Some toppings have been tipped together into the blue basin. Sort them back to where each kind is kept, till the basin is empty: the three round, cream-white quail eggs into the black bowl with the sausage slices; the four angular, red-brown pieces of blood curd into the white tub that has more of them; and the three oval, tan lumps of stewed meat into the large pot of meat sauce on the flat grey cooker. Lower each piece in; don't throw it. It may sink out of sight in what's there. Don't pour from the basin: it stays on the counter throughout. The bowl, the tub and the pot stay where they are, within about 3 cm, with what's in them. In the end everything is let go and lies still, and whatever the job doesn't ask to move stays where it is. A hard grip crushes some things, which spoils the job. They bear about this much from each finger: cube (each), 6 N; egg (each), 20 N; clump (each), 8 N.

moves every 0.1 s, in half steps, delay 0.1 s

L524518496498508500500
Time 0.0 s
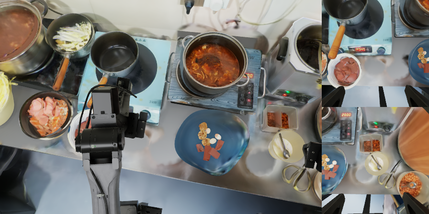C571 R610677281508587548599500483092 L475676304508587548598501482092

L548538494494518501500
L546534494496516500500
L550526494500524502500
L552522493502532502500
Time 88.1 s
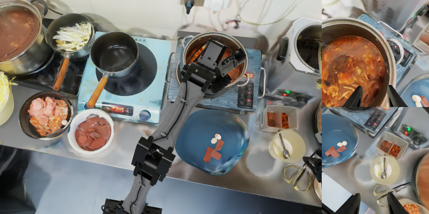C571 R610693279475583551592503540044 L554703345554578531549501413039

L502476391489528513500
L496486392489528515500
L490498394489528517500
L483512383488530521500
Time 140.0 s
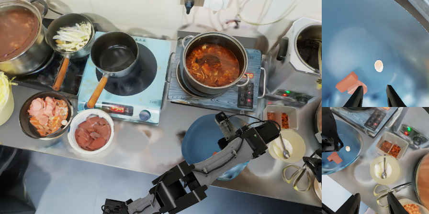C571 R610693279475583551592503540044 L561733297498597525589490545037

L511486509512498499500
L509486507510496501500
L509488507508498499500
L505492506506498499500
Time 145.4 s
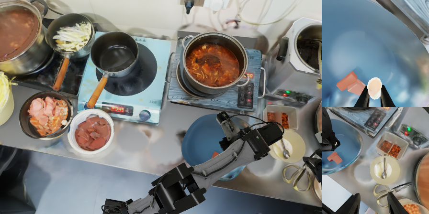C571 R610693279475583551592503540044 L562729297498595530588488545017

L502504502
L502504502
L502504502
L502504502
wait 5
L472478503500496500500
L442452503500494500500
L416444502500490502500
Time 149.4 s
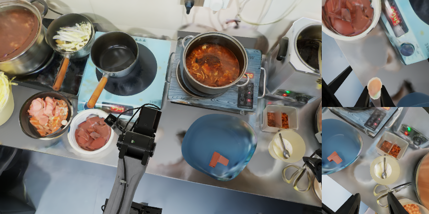C571 R610693279475583551592503540044 L475710294478594527562492578017

L441500517496504498500
L428496529498500498500
L448496529
L453496538500506496500
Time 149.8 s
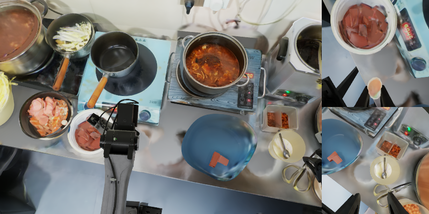C571 R610693279475583551592503540044 L463709295474594522558497581017

L448496547502504496500
L431492556504500496500
L448496549506502495500
L448496551506502495500
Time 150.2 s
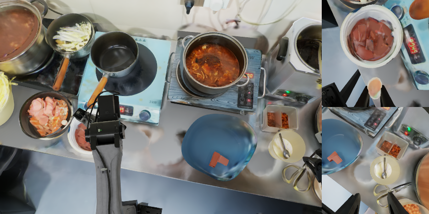C571 R610693279475583551592503540044 L453708298473594519555499583017

L444494551506502495500
L427492559506498497500
L444496551506500497500
L444498549506502497500
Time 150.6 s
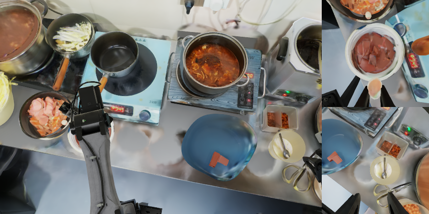C571 R610693279475583551592503540044 L443707303471594517551500586017

L438496552506500497500
L421494557508496497500
L438500548506500497500
L440508544506500497500
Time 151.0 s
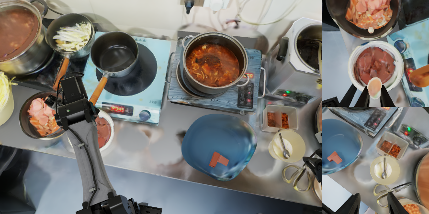C571 R610693279475583551592503540044 L434705308470594516548501588017

L436514546506500497500
L418516554506496497500
L434516546506498497500
L436526544506498497500
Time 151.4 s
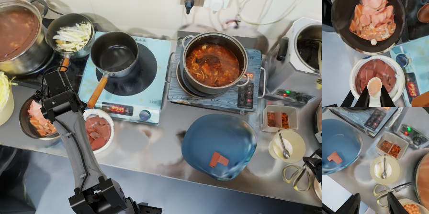C571 R610693279475583551592503540044 L422706313469594513543502590017

L435536540508498499500
L420546545508496499500
L433540540508498499500
L437548540508496501500
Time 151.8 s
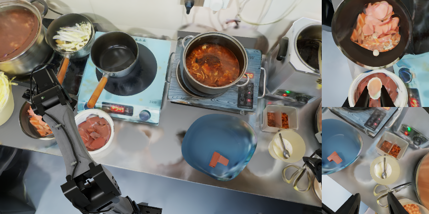C571 R610693279475583551592503540044 L413711316468594510539503592017

L441554535510496501500
L431566534508494503500
L440560529508496501500
L442570525506496501500
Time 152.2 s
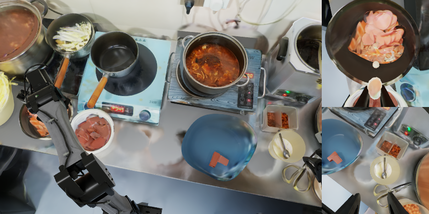C571 R610693279475583551592503540044 L405718319467594510536503593017

L444572523506496501500
L443578519504496502500
L447580513502496500500
L461562510
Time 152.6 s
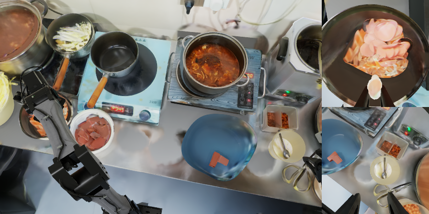C571 R610693279475583551592503540044 L399725321466593510532502595017

L467552509
L469548509
L468552507
L470556503
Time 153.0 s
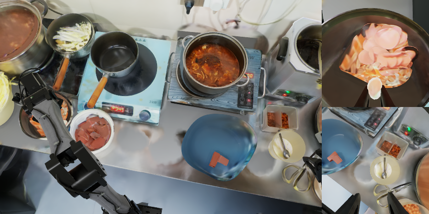C571 R610693279475583551592503540044 L395729322465593510531501595017

L474554502
L476550502
L476548502
L476548502
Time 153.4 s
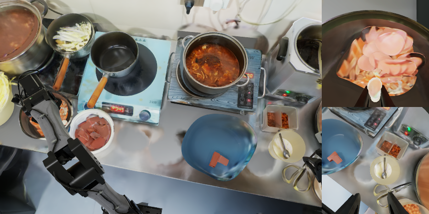C571 R610693279475583551592503540044 L393732322465593510531501595017

L480546502
L484542501
L486536501
L488534501
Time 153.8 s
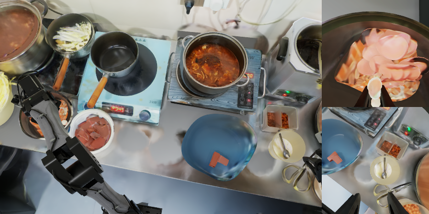C571 R610693279475583551592503540044 L392734323465593510531502595017

L488534501
L488534499
L492532499
L498520502
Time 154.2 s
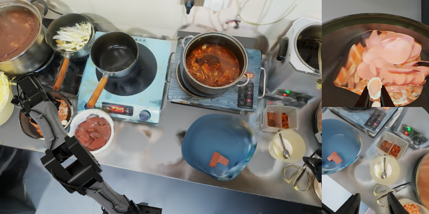C571 R610693279475583551592503540044 L390737322465593510531502595017

L501508506
L503498508
L502498504
hold
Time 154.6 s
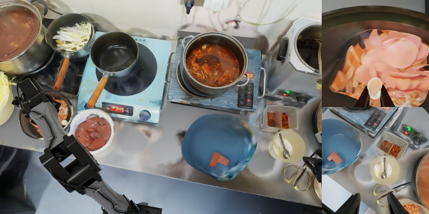C571 R610693279475583551592503540044 L390739323466593511532501595017

hold
hold
L502498500500500500514
L502498500500500500512
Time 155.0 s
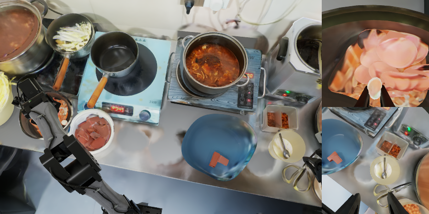C571 R610693279475583551592503540044 L390739323466593511532501595019

L502498500500500500507
hold
hold
hold
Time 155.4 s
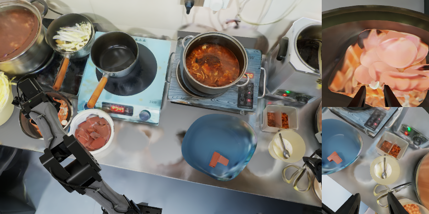C571 R610693279475583551592503540044 L390739323466593511532501595029

L520472494500508500500
L537446491500518500500
L551420487500532500500
L559390489502544502500
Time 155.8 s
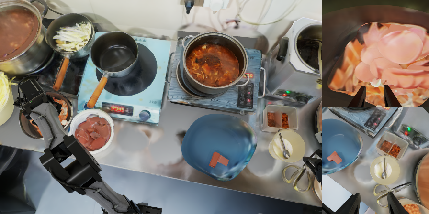C571 R610693279475583551592503540044 L392739321468594510535502594029

L569378490504554502500
L577390487502558500500
L588410478498560498500
L594426473496562496500
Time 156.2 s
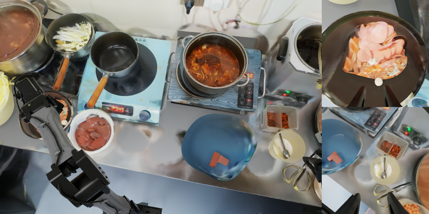C571 R610693279475583551592503540044 L399723320469593521555500583029

L602436471494562497500
L604440471496562498500
L580456477498546498500
L582464473498546498500
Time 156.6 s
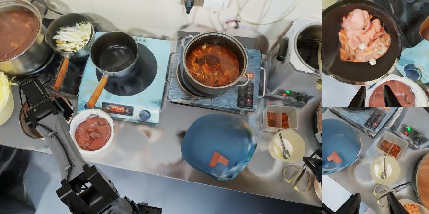C571 R610693279475583551592503540044 L411715317476593526576501565029

L586470470500548498500
L576476473500540496500
L582474473502542498505
L586478472502546498505
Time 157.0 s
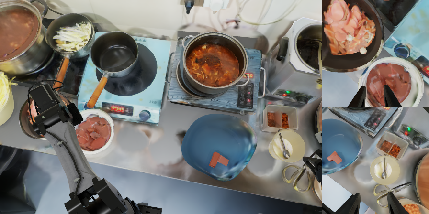C571 R610693279475583551592503540044 L420714313482594529586501550029

L574484475502538498500
L578482475502542498500
L584484472504546498500
L574488473502538498500
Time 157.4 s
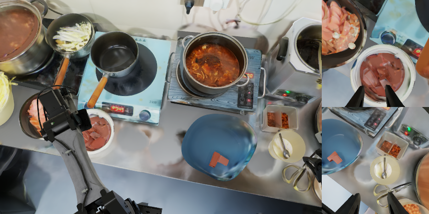C571 R610693279475583551592503540044 L431713309488594532595501532033

L580486471502542498500
L584486470502546498500
L574490471502538498500
L580490469502542498500
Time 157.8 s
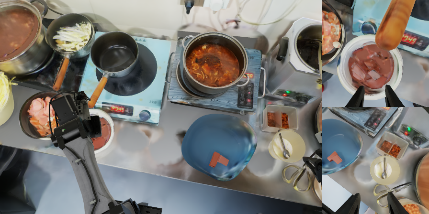C571 R610693279475583551592503540044 L441713306495594533599501512033

L585490466502546498500
L574492469502538496500
L577490465502540496500
L583492462502544496500
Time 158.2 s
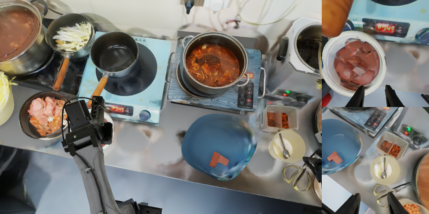C571 R610693279475583551592503540044 L451714302501594534600502493033

L573494467500538496500
L579492465500540496505
L583494462500544496505
L571496465499536494500
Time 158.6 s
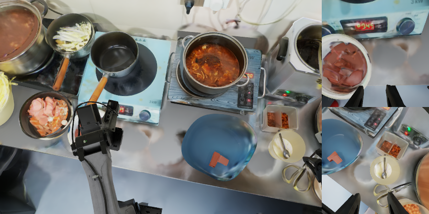C571 R610693279475583551592503540044 L461714299507594533597502474037

L575494465499540494500
L581496463497542494500
L571496467500536496500
L575494465500538496500
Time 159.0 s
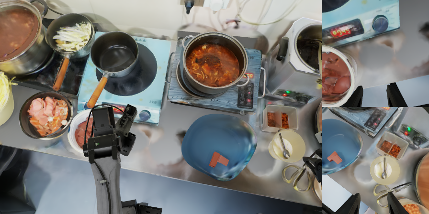C571 R610693279475583551592503540044 L471715296514594531589502455038

L579496463500542496500
L567496468498534496500
L571496467497536494500
L577496467498540496500
